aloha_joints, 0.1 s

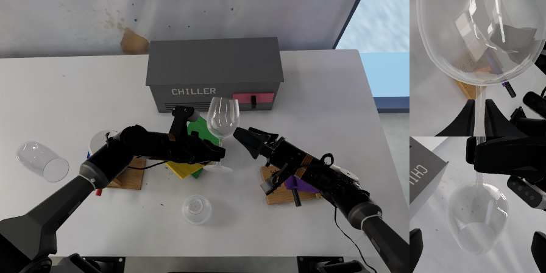R joints 12 74 -31 -60 -55 -81, 295 -89 276, 58 81 -5, -44 36 82, 99. L joints -32 87 -65 -54 45 22, 268 -24 237, 17 -77 -62, -47 -62 63, 8. Camera 6 -18 852, 44 4 -90, 1 -100 -4
[-0.561, 1.510, -1.141, -0.951, 0.779, 0.385, 0.08, 0.215, 1.299, -0.550, -1.048, -0.959, -1.406, 0.99]

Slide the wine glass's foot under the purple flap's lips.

[-0.561, 1.510, -1.141, -0.951, 0.779, 0.385, 0.00, 0.182, 1.258, -0.522, -1.101, -0.973, -1.368, 1.00]
